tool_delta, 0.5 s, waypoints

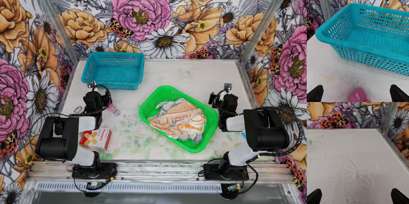R 372 789 563, 22 33 92, 98 -7 -20, 92. L -297 779 563, -18 39 91, 97 -7 22, 88. Camera 888, 0 84 55, 100 0 0

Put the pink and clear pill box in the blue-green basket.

L453515464553455473482
